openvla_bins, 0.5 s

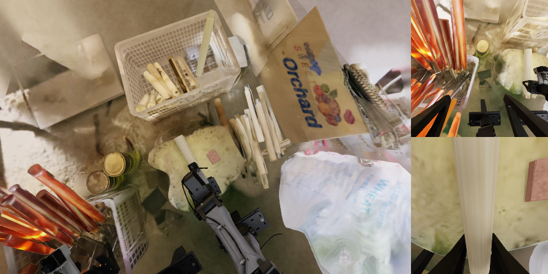R -3 196 883, -5 -3 100, 88 -47 3, 39. L -300 317 579, -24 -33 91, 85 -52 3, 92. Camera 1118, 0 -7 -100

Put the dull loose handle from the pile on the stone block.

129 129 129 127 129 127 173 128 128 128 128 128 128 255
